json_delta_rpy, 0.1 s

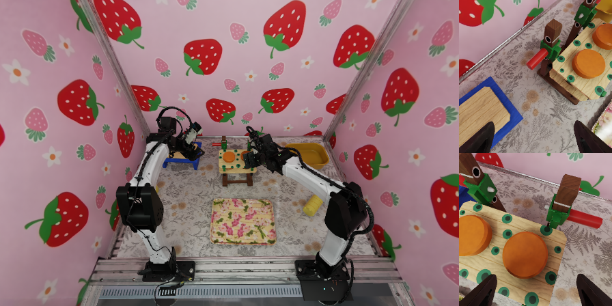R 438 -50 200, 67 24 -71, 35 -94 1, 86. L 463 217 235, 49 -50 -72, -73 -68 -2, 87. Camera -116 63 893, 64 0 -77, -1 -100 0

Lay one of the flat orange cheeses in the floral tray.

{"right": {"position": {"x": 0.4, "y": 1.5, "z": -1.0}, "rotation": {"roll": 0.0, "pitch": 0.1, "yaw": 0.1}}, "left": {"position": {"x": -0.4, "y": -0.8, "z": 0.7}, "rotation": {"roll": -0.2, "pitch": 0.1, "yaw": -0.4}, "grip": 0.90}}
